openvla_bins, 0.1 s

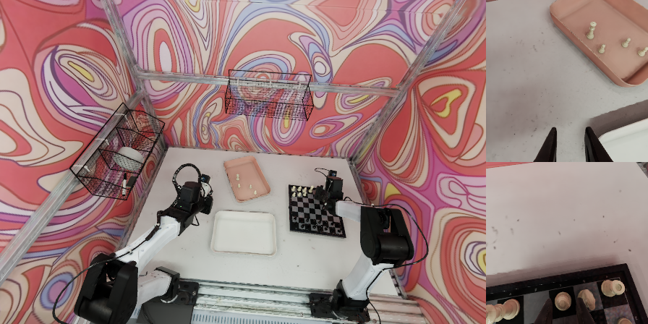R 400 142 979, 21 -12 97, 96 23 -17, 20. L -152 153 852, 22 -11 97, 95 25 -19, 22. Camera 882, 3 -65 -76

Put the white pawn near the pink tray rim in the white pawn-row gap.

121 123 123 124 124 126 55 128 128 128 128 128 128 64
